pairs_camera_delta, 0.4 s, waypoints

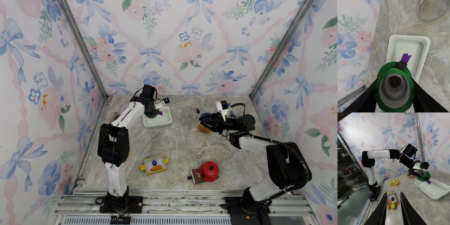R 162 41 733, -99 -11 -5, 1 -51 86, 28. L -94 -23 953, 15 8 99, 35 93 -13, 58. Camera 879, 1 -63 -78

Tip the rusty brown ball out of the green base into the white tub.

R: position x=+0 y=+0 z=+0 rotation rx=-0.1 ry=+0.0 rz=+0.0 grip=-1 | L: position x=-23 y=-32 z=+28 rotation rx=+2.9 ry=-4.0 rz=+13.2 grip=-41
